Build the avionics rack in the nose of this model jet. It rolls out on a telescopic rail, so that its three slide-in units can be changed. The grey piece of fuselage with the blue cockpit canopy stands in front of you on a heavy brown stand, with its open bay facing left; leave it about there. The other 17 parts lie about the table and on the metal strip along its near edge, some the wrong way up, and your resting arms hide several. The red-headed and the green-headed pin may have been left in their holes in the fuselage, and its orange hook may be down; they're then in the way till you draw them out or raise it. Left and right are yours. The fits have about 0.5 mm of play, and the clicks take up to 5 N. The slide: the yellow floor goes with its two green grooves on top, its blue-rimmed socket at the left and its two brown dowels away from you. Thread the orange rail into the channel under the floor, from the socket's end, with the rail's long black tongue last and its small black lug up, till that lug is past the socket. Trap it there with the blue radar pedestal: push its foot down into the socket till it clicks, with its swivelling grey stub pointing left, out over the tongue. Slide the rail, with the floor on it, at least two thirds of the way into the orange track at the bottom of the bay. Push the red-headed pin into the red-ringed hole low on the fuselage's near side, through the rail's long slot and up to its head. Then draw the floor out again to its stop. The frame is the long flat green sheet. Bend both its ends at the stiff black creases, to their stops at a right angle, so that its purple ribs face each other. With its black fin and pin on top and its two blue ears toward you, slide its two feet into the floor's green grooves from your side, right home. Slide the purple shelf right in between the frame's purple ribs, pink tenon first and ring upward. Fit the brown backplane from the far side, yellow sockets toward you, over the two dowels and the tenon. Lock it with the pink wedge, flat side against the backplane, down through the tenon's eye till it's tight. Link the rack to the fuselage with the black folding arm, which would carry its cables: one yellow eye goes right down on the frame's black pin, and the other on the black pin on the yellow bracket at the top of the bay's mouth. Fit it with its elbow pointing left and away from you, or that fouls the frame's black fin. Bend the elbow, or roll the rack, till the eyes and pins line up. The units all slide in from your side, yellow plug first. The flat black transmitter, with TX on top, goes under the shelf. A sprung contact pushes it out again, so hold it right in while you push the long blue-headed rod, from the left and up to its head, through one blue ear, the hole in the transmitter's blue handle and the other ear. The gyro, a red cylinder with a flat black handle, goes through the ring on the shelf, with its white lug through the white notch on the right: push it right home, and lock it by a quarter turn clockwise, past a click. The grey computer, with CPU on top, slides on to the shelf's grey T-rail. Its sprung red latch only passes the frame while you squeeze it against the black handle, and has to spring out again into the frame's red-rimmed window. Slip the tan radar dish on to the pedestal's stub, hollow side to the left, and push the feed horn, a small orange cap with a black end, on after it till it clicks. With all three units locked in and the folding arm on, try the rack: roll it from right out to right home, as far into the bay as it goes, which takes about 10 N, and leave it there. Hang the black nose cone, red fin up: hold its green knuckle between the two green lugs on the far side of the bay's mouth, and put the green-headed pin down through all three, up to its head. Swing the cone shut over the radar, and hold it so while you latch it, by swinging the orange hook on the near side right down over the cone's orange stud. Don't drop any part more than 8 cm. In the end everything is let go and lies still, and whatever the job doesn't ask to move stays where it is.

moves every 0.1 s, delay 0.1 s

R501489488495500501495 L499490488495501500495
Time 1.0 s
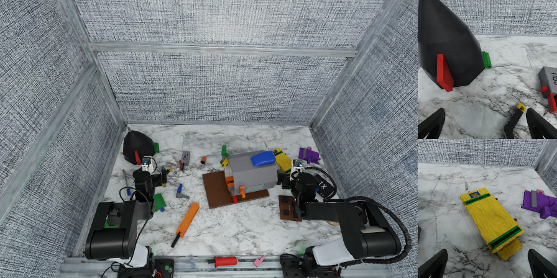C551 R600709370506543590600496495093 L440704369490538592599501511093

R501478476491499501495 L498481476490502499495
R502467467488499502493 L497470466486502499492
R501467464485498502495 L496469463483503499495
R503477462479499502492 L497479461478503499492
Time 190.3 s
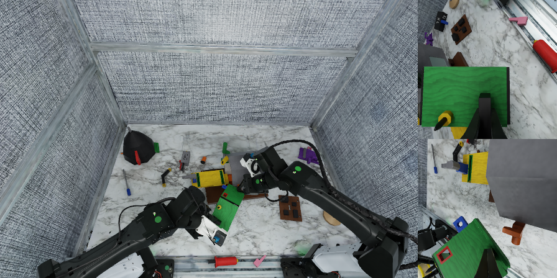C551 R532678330442580515581555522000 L510679305566573518459555427012

R494511489502498501500 L503495502
R495510488 L503495502
R496506490 L503496502
R495506490 L503496502
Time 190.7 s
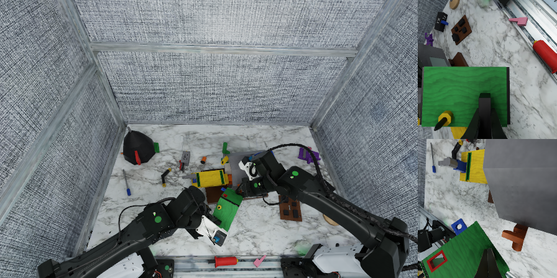C551 R531680329442580516581554523000 L510679305566573518459555427012

R495506488 L502496502
R495508486 L502497502
R495509485 L501497501
R496506487 L501498501
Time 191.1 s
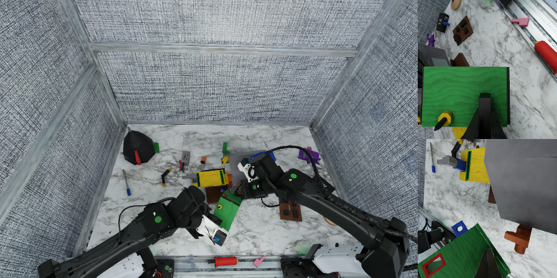C551 R530682328442580517581554523000 L510678305567572518460556427012

R497504489 L501498501
R498502491
R499502491
R499502490
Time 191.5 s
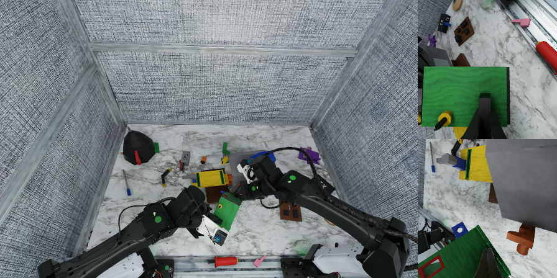C551 R530683328442579517581554523000 L511678305567572519460556428012

R499503490
R499502491
R499502493
R498502494
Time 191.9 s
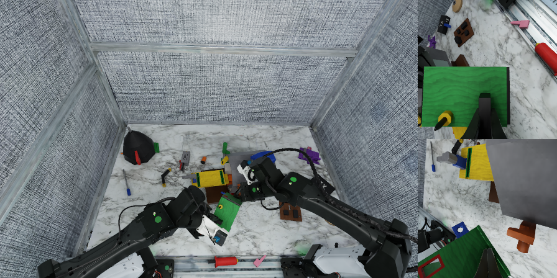C551 R530683327442579518581554524000 L511678305568572518460556427012

R498501495 L499500502
R499501495 L499500502
R499500496 L499500503
R499500496 L499500503
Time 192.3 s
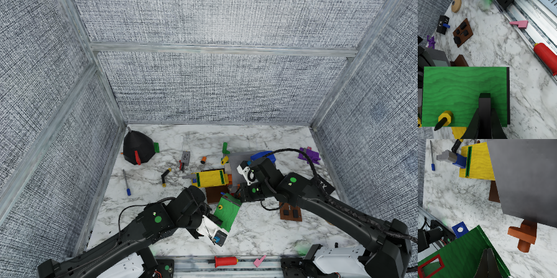C551 R530683327442579517581554524000 L511678304567572517459555427012

R499500496 L500499503
R499500496 L500499502
R499500496 L500499502
R499500497 L500499502
R499500497
R499500497
R499500497
R499500498
R499500498
L501499502
hold
L501499502
R502495503
R505491508
R508487513 L501499502
R510483519
R509489518
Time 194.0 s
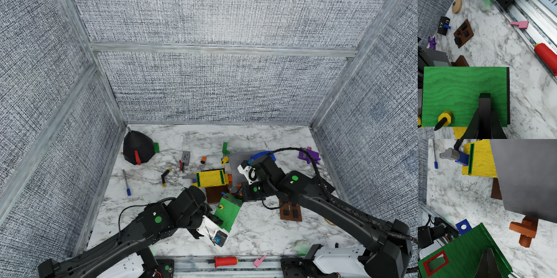C551 R530681326440579514579557523000 L511677305568571518460557428012

R508496516503501497500 L497504498
R507500514504502497500 L496507496497500503490
R507501514504502496500 L496507496497500503490
R507501514504503496500 L496507496497500503490
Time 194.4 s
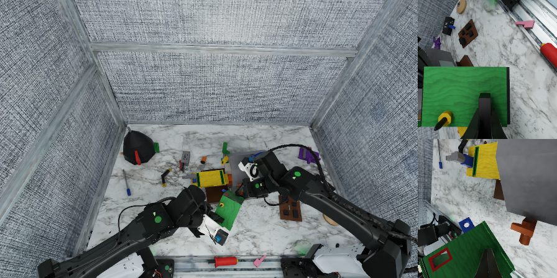C551 R531679327438578512578558524000 L512676306569570520461559429012

R507501515504503496500 L496506496497500503490
R507501514504503497500 L496506496497500503490
R505500513504503497500 L496505496498500502490
R505499512504503498500 L497505496498500502490
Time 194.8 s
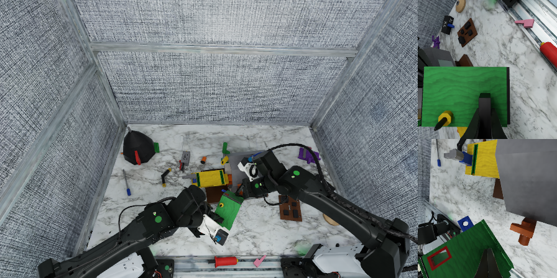C551 R531679327440579511579557524000 L512677306568570520461559429012

R503498511504503499500 L497505495497501502490
R502497508504502499500 L497504495497501502490
R500497506503502500500 L498503496
R499497504 L500502497
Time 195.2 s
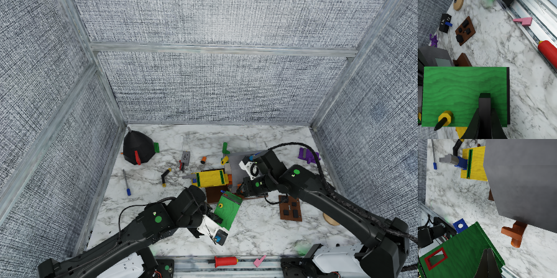C551 R532680329441580514580555524000 L511677306567572520460557428012

R498498502 L501500498
R498498502 L501499498
R498498501 L501499498
hold
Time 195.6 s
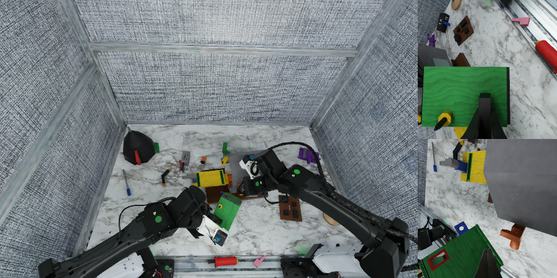C551 R532679330441580516580554525000 L511678305567572519459556428012

hold
hold
hold
hold
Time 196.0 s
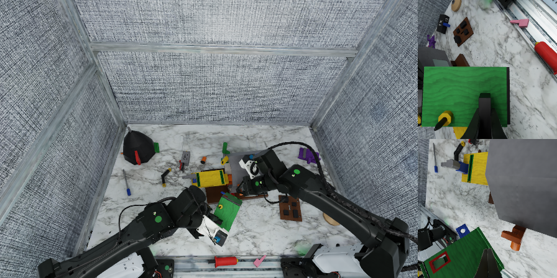C551 R532679330441579516580554525000 L511678305567572518459556428012

R515498497502500496500
R530495496505500491500
R544493494507500487500
R538495494506499488500
R540499493506498486500 L498497500499496500490
R544502494506498483500 L496495500496492500490
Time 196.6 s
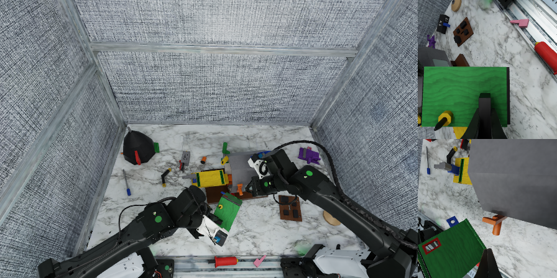C551 R541676330447582522584547527000 L511678305567572518459556428012

R551502495507498481500 L495492500495489500490
R541502494505498485500 L495493501497490500490
R541505495504498484500 L493493500497490501490
R544508497504498483500 L492493499496489501490
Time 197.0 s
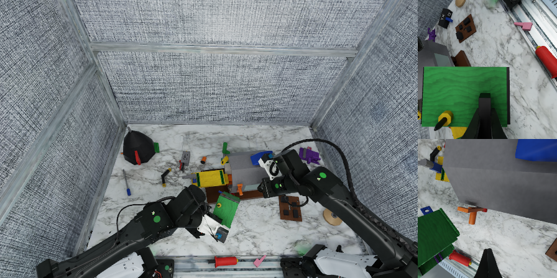C551 R552675330457586529589535530000 L510676305566573520466552422012

R552510499504498481500 L491492499495487501490
R541510496503498484500 L492494500497489501490
R541513494502497483500 L492495500497489501490
R544517494501496482500 L491494501496488502490
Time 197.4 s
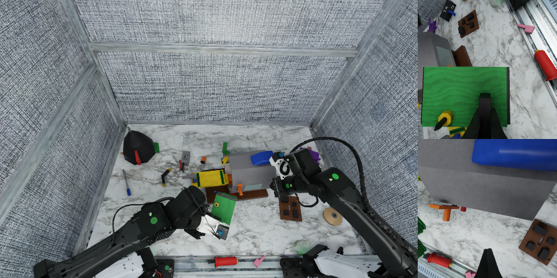C551 R564674332468587536593521531000 L509673304564574522474548416012

R552518497502497480500 L491492501496487502490
R540516495500497484500 L492493501497489501490
R523513493499496488500 L491495501496487502490
R511511492497496492500 L489496501494483502490
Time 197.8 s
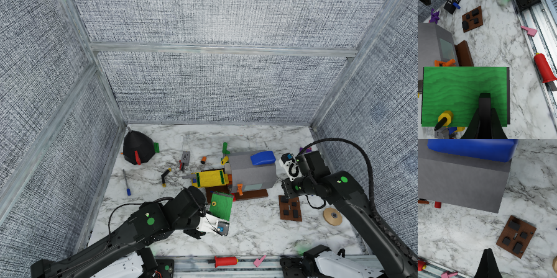C551 R576676334480589541594507532000 L507671304561575525484543411012

R508511492496498494500 L489493502493480502490
R507511492496499496500 L489494504492478502490
R506511492495499496500 L489498506492477502490
R505509492496499497500 L489501507492477502490
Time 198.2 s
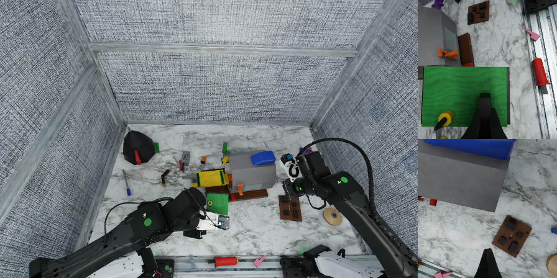C551 R577677333481590540594504534000 L506668303558577528498536407012

R504505495497500498500 L490503508493477502490
R503503497 L492503510493477502490
R501501499 L493505511494476502490
L494507513495476501490
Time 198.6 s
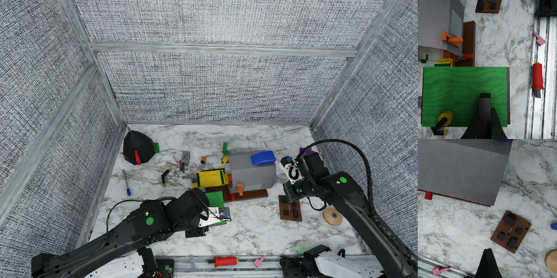C551 R578679332483591537594503534000 L504668304552580532517527405012

L494509514495475501490
L495509515496475500490
L496511517496474500490
L497511517496474500490
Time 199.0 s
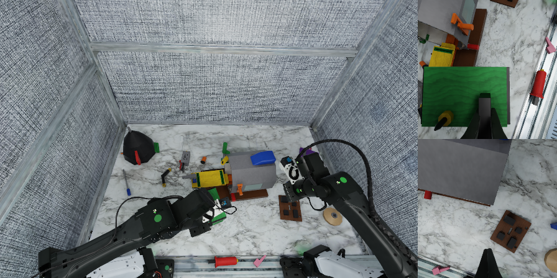C551 R578679332483591537594503534000 L504670307544582536538519409012

L498511518497473500490
L498510519497473500490
L498509520498472499490
L498508520498472499490
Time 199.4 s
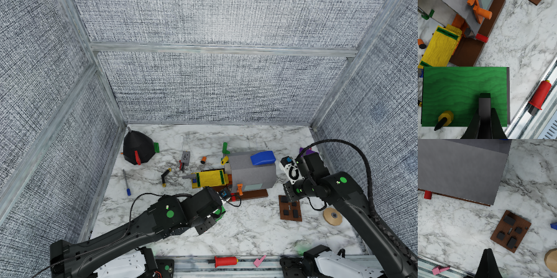C551 R578679332483591537594503534000 L505675310534586539561511422012

L498508520498472499490
L498508520498472499490
L496507520499472499490
L495506520499472500490
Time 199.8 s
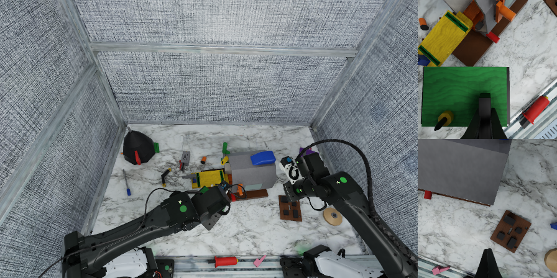C551 R578679332483591537594503534000 L507678313527588540577506436012

L494504519500472500490
L493503519500471500490
L490503517501471501490
L489502516501472502490
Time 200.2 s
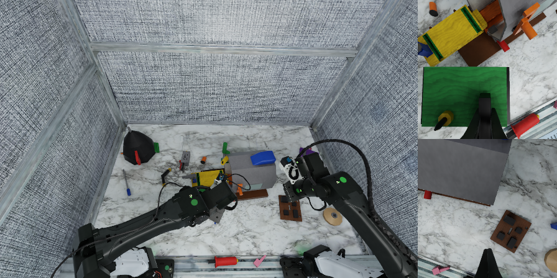C551 R578679332483591537594503534000 L509679318521588542590499457012

L490503517501472503490
L492503518502473504490
L496505520503474504490
L498505520503476505490
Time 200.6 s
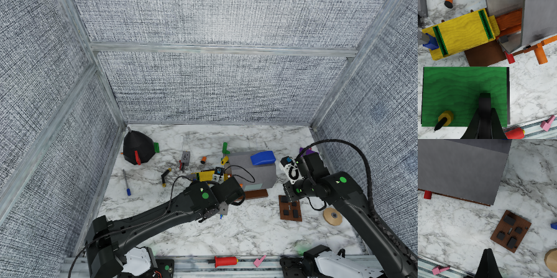C551 R578679332483591537594503534000 L512679322513589544598495481012

L497505517504480505490
L496504515504483506490
L493504513504486506490
L492503512504489507490
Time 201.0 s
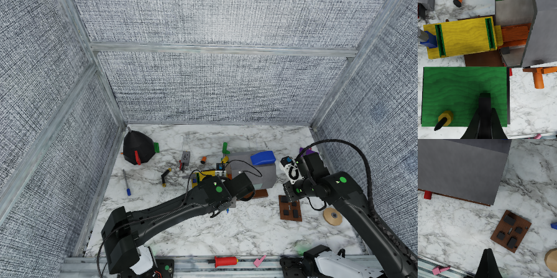C551 R578679332483591537594503534000 L516680326507589545600492499012

L491504510504491508490
L490504510504492508490
L490504510504492508490
L490504509504492508490
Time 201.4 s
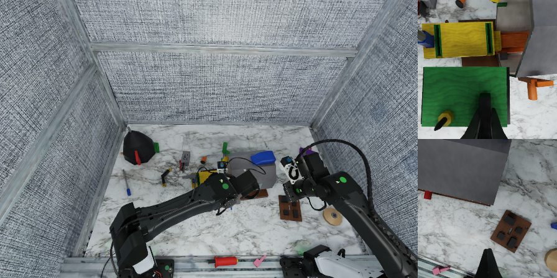C551 R578679332483591537594503534000 L519680328505589546599491507012

L489503508504493509490
L488502507504495509490
L488501506504497508490
L487501505504498508490
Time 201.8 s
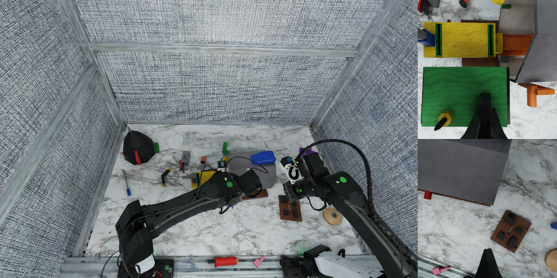C551 R578679332483591537594503534000 L520681330502589546599491512012

L487501505504499508490
L487501505504499508490
L487501505504499508490
L488501504504499508490
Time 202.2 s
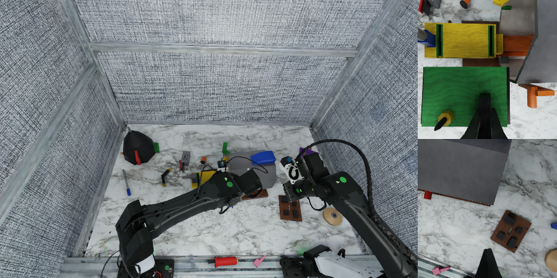C551 R578679332483591537594503534000 L520681330501589546599492512012

L490502503503499507490
L492502501502500505490
L495502500500500503490
L498502499
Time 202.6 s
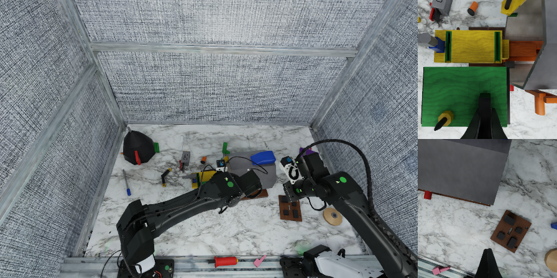C551 R578679332483591537594503534000 L517681331496587549599496513012

L499502498
L500502498
L500502499
hold
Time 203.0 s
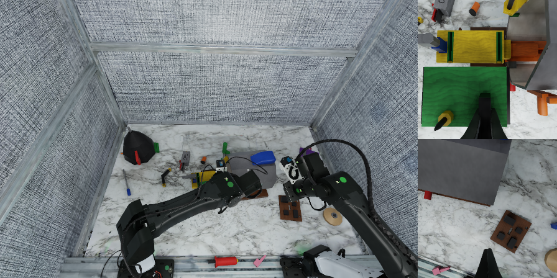C551 R578679332483591537594503534000 L517681331495587549599498513012

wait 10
L500500502
L500500505
L500500507
L500500509
L501499509
L502498508
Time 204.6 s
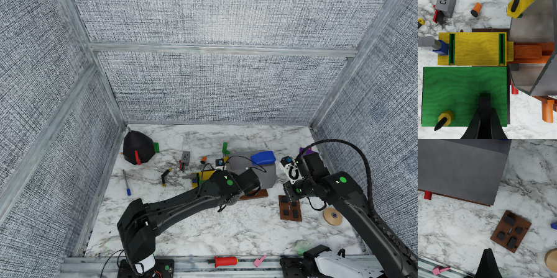C551 R578679332483591537594503534000 L516682333494587549599499514012

L503497505
L504496503
L504496502
L504496502
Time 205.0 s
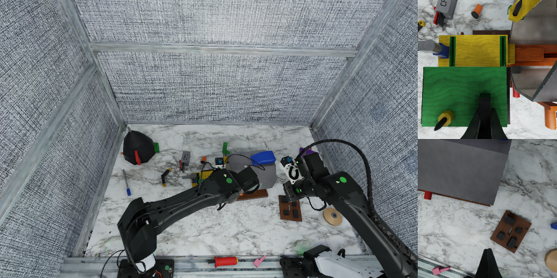C551 R578679332483591537594503534000 L515682334494587549599500514012

L504496501
L504496501
L503496501
L503496502
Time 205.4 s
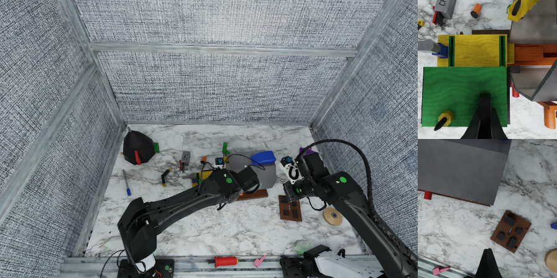C551 R578679332483591537594503534000 L515682334494587548599499513012

L503496502
L502497501
L501498500
hold
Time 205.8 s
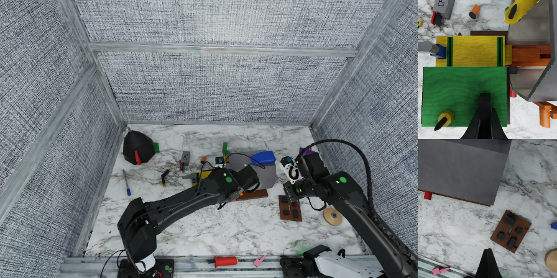C551 R578679332483591537594503534000 L516682335495587549599498513012

hold
L500499500502500500490
L500498500
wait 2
L498499500
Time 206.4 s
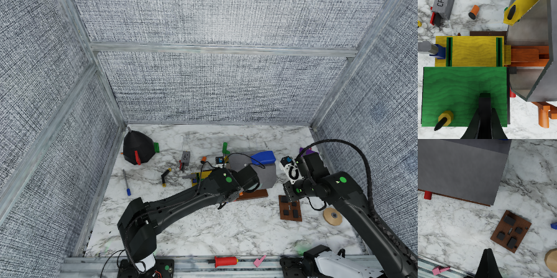C551 R578679332483591537594503534000 L516681335496587549599497513012

L498499500
L498499501
L497499501
L497499500
L498499500
L498500499
hold
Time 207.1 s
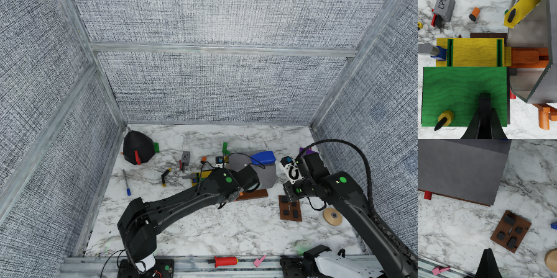C551 R578679332483591537594503534000 L516681335495587550599498514012

hold
hold
L500498499
hold
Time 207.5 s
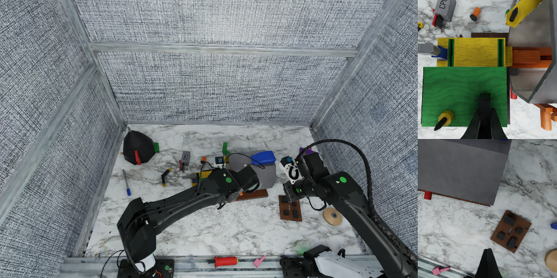C551 R578679332483591537594503534000 L516682335495587550599498514012

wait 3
L500500501
L501500502
L501500503
L501500504
L500500505
L501500505
L502500505
L501500506
L501500507
L501500508
L501500510
L502500512
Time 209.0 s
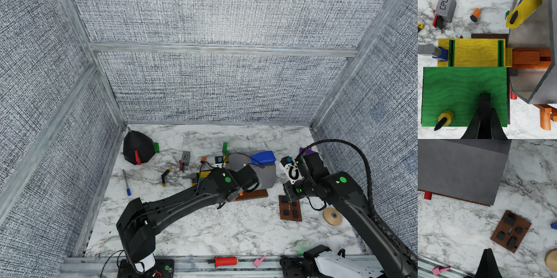C551 R578679332483591537594503534000 L515681335495586550599498514012

L502500511
L503500509
L503500507
L503500507
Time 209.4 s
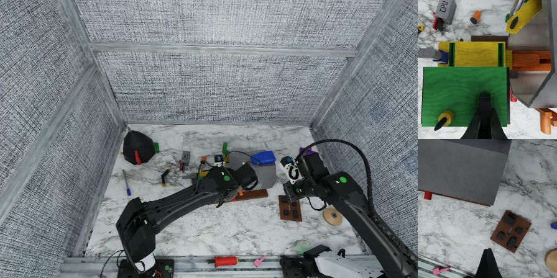C551 R578679332483591537594503534000 L515681337495586550599497514012

L503500507
L503500507
L503502505
L503502504
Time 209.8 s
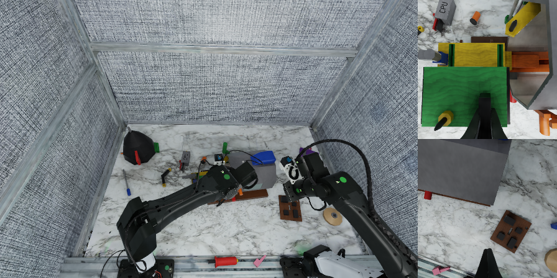C551 R578679332483591537594503534000 L515681338495586550599497513012

L502501502
hold
hold
hold
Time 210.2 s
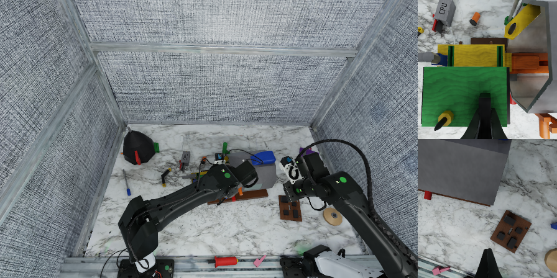C551 R578679332483591537594503534000 L516681339495586550599498513012

hold
L501500503501501499490
L500501505
L500501506
L500501508502500499490
L500501510503500500490
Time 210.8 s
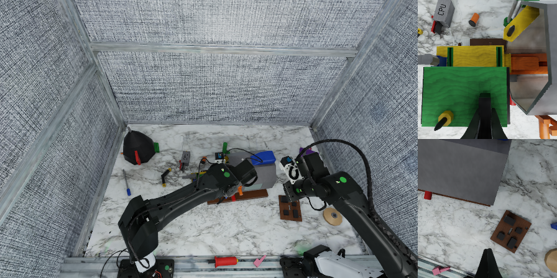C551 R578679332483591537594503534000 L515681339496587550599498512012

L500501510503500500490
L500501511503500500490
L499501511503499500490
L500500511503499500490
